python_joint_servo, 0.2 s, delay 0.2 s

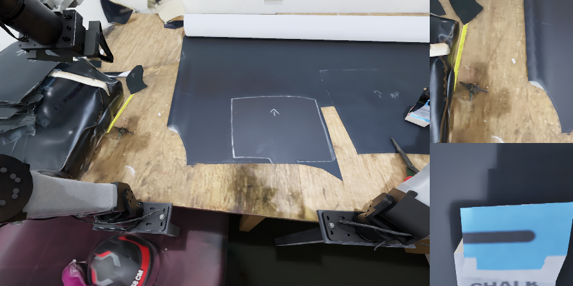R joints -41 142 124 -68 0 1, 377 -633 26, 5 -4 -100, -67 -75 0, 49. L joints 12 77 99 -85 6 11, 271 352 321, 48 0 -88, 0 -100 0, 92. Camera -71 48 532, 52 7 -85, 5 -100 -5
right.servo_j([-0.708, 2.481, 2.164, -1.186, -0.001, 0.021])
right.gripper.move(0.049)
left.servo_j([0.216, 1.335, 1.736, -1.482, 0.103, 0.191])
left.gripper.move(0.092)

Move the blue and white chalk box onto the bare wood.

right.servo_j([-0.548, 2.201, 1.935, -1.180, 0.004, 0.178])
right.gripper.move(0.044)
